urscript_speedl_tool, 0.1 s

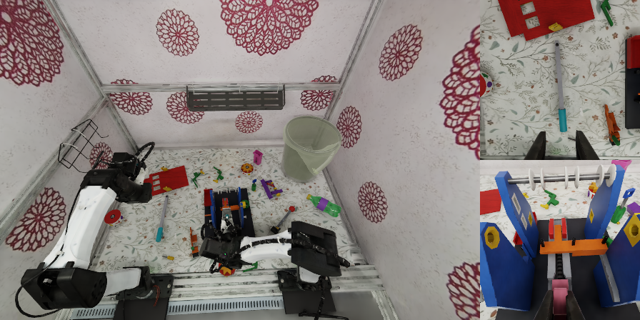R -51 774 324, -10 47 88, 99 4 10, 12. L -363 651 370, 0 95 32, 100 -1 4, 26. Camera 884, 0 76 65, 100 0 0

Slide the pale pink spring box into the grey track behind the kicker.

speedl(in_tool([0.001, 0.000, -0.024, -0.05, 0.05, -0.07]), a=5) # right
rq_move(255) # right
speedl(in_tool([0.000, 0.000, 0.000, 0.00, 0.00, 0.00]), a=5) # left
rq_move(186) # left
